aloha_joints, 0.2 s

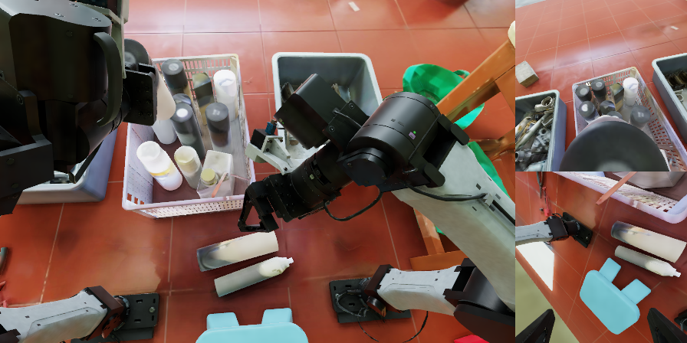R joints 45 88 104 -89 -33 27, 140 -34 305, -22 56 -80, 33 -73 -60, 87. L joints -40 84 112 -64 -30 -11, 334 146 423, 86 -5 -50, -14 -98 -15, 46. Camera 45 -1 717, 39 -6 -92, -6 -100 4
[-0.691, 1.471, 1.959, -1.113, -0.530, -0.187, 0.48, 0.793, 1.536, 1.817, -1.550, -0.582, 0.469, 0.92]

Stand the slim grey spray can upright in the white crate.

[-0.557, 1.586, 2.183, -1.222, -0.437, -0.260, 0.01, 0.854, 1.547, 1.744, -1.547, -0.472, 0.352, 0.93]
